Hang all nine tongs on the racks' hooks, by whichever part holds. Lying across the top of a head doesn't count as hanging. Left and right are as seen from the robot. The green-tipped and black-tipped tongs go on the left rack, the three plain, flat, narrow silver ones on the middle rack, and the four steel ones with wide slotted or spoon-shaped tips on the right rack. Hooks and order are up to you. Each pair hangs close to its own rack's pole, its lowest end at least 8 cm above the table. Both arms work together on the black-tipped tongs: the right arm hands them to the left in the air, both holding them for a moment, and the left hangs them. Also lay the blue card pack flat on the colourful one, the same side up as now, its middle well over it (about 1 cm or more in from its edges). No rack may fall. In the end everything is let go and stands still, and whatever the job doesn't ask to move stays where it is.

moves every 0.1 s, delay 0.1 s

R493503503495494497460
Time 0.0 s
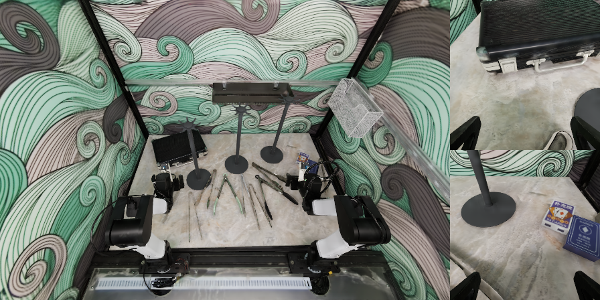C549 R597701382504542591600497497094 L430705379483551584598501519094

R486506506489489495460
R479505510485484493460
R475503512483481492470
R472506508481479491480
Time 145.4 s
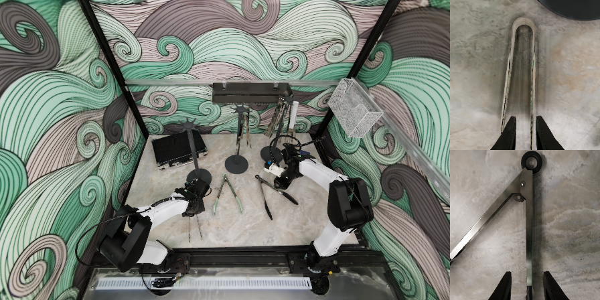C549 R570705368480597513564503577032 L464714338491596526596501529021

L504508504
L504505504
L504503504
L504503503
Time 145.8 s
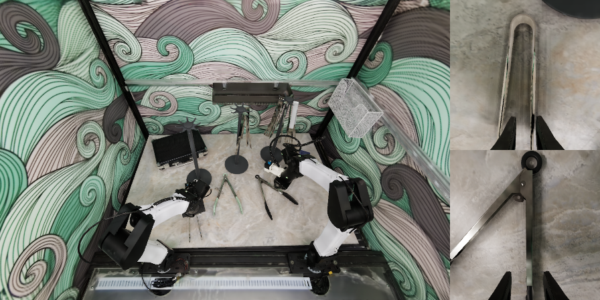C549 R570705368480597513564503577032 L464716339491596527596501529021

L503503502
L503503502
L503502502
L502501501
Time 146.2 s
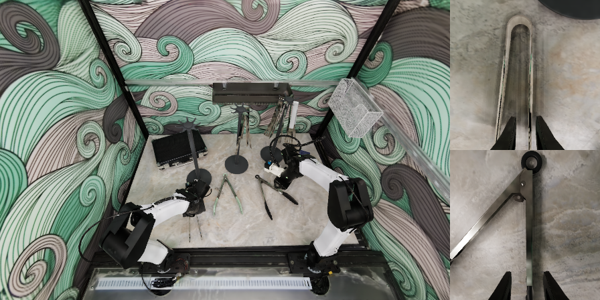C549 R570705368480597513564503577032 L465716339492596527596500528021

hold
hold
hold
hold
L500500501501500500478
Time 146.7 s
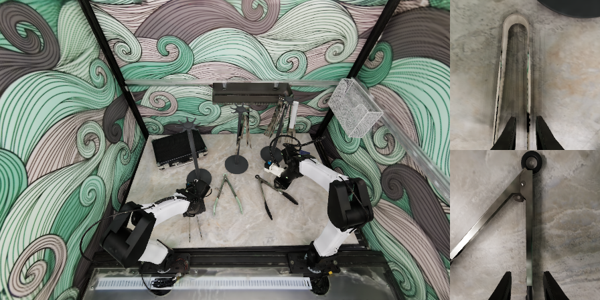C549 R570705368480597513564503577032 L465717339492596527596500528021

L500500501501500500478
L500500500500500501493
hold
hold
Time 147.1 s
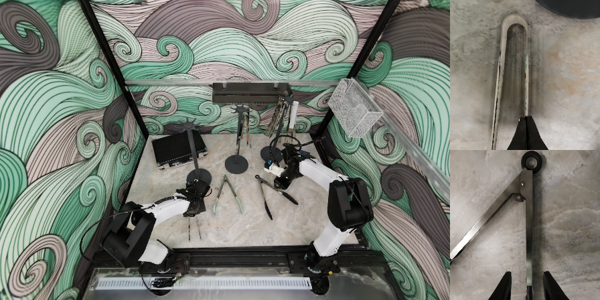C549 R570705368480597513564503577032 L465717340492596527596500528002

hold
L500485500
L499470500
L504454506507503499499
L508444510514506496499
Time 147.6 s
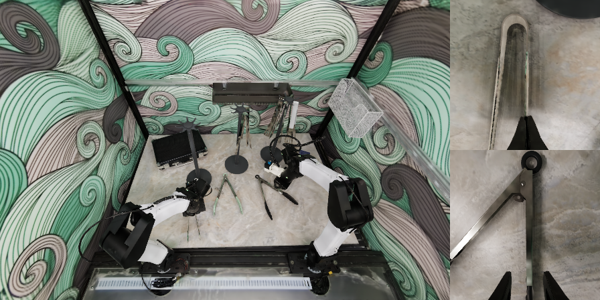C549 R570705368480597513564503577032 L465713340492596526596501528002

L510444513518509496499
L512447515520511497499
L514449520522512497499
L516448524524512496499
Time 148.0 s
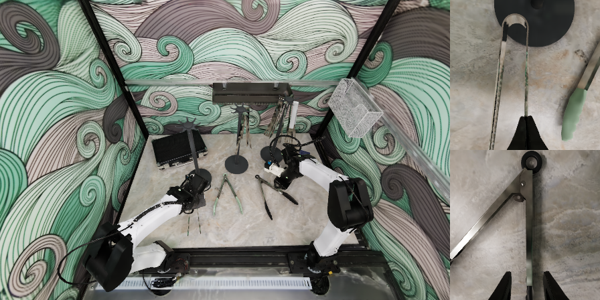C549 R570705368480597513564503577032 L469698343501591542598491519002

L519446529526513495499
L523442533528513494499
L526440536529513493499
L528438537530513492499
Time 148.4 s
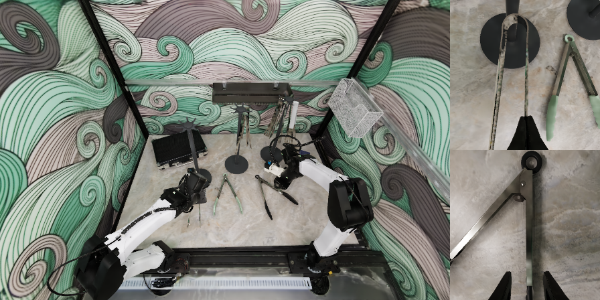C549 R570705368480597513564503577032 L473688348510581558599485504002

L530436538531513492499
L531434537532513491499
L533431537532514489499
L535428537533515488499
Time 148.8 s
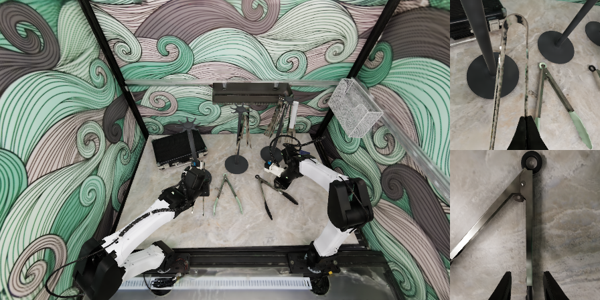C549 R570705368480597513564503577032 L479677357520566572598482489002

L536427537533516488499
L528439529526512490499
L526437528527511490499
L527433528528512489499
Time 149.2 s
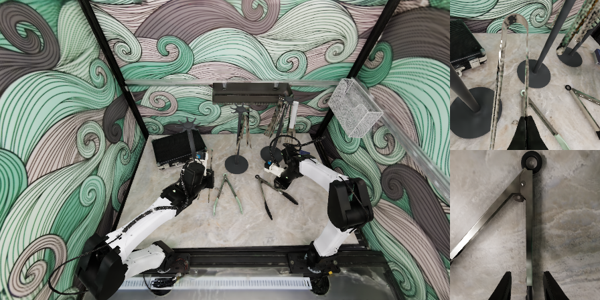C549 R570705368480597513564503577032 L487667366533549580594481473002

L529428532531514488499
L530423534533515488499
L524433523528512489499
L523429521529513489499
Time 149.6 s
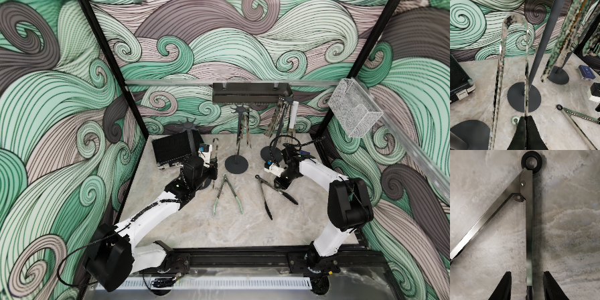C549 R570705368480597513564503577032 L493658375543533584590482461002

L523427522531514489499
L524422528533515488499
L522422529534515488499
L520421526533516488499
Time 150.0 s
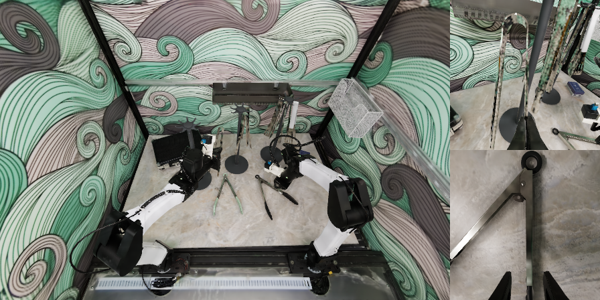C549 R570705368480597513564503577032 L498649384553515583584484449002

L518428517528512490499
L517437508522509492499
L515447500517507494499
L512455499514505496499
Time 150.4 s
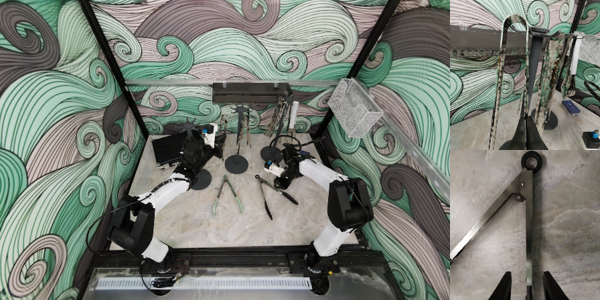C549 R570705368480597513564503577032 L502639393560499580579488440002

L510463500511504496499
L510467500510503497499
L511468500509503497499
L511469500509503497499
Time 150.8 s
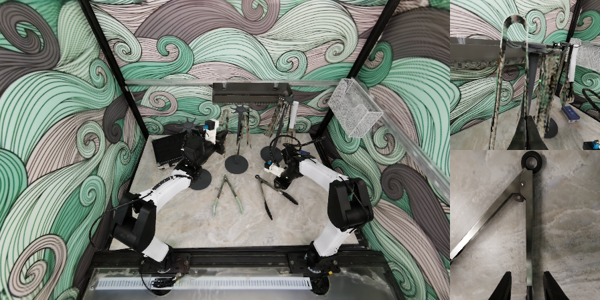C549 R570705368480597513564503577032 L504635395561496579578489439002

L509471499508503497499
L506474497508502497499
L505476496507502498499
L504476496507502498499
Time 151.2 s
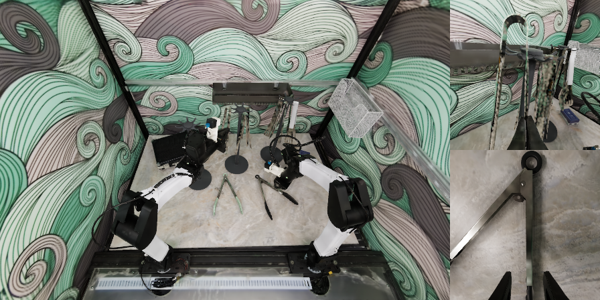C549 R570705368480597513564503577032 L506633396562495578578489438002

L504477496507502498499
L503476496508502497499
L503479496507502497499
L502483496506502498499
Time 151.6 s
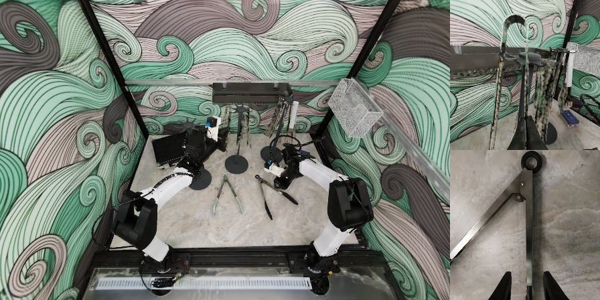C549 R570705368480597513564503577032 L506631396562493578578490438002

L502488497504501498499
L501492498503501499499
L500496498
L499498499
